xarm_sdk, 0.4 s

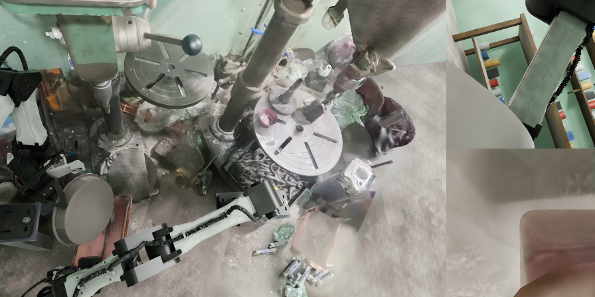R -97 123 81, 32 -9 -94, 95 -5 32, 5. L 52 176 323, -70 -68 21, 1 29 96, 7. Camera -127 -9 1100, 38 -30 -88, -12 -95 27
right.set_servo_cartesian([-97.4, 122.6, 81.2, 161.3, 3.8, 85.5])
right.set_gripper_position(45)
left.set_servo_cartesian([52.2, 176.4, 323.3, 77.5, -11.3, -43.1])
left.set_gripper_position(61)

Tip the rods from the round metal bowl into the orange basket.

right.set_servo_cartesian([-63.2, 154.9, 91.3, 157.4, -2.4, 87.6])
right.set_gripper_position(0)
left.set_servo_cartesian([40.6, 169.0, 365.7, 77.4, -2.0, -50.1])
left.set_gripper_position(0)
